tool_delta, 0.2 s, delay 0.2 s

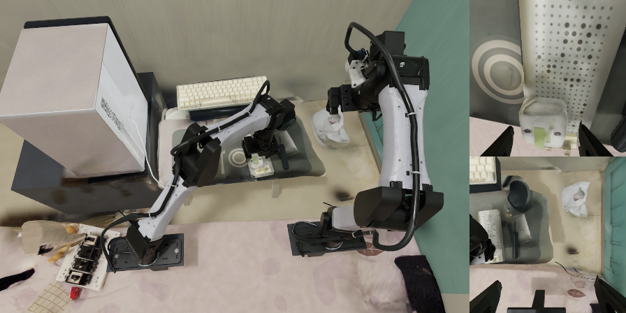R 286 577 497, -4 89 46, 100 1 8, 92. L 59 825 487, -10 100 -2, 97 10 24, 63. Camera 869, -2 86 51, 100 2 0

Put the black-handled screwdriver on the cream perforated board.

R472448583496482500495 L533470459497518541501
